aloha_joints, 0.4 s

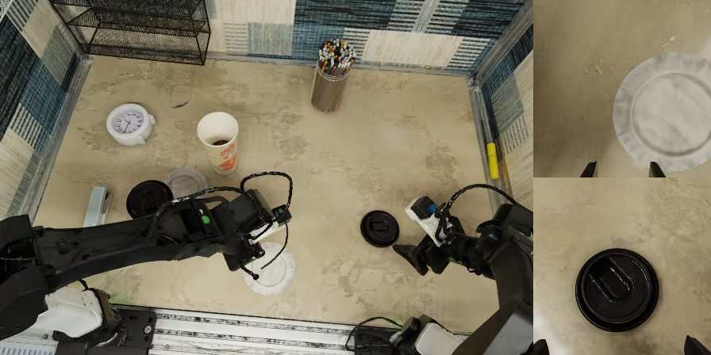R joints -33 74 35 -45 -42 -81, 228 -317 77, 43 52 -74, 77 -64 0, 86. L joints -58 90 54 -35 0 4, 180 25 71, 17 -29 -94, -87 -49 0, 33. Camera -19 -21 834, 43 3 -90, 8 -100 1
[-1.006, 1.566, 0.944, -0.610, -0.001, 0.062, 0.36, -0.568, 1.285, 0.611, -0.780, -0.740, -1.414, 0.92]

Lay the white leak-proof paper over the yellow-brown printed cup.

[-0.994, 1.723, 0.885, -0.393, 0.006, 0.069, 0.36, -0.460, 1.338, 0.523, -0.548, -0.720, -1.265, 0.93]
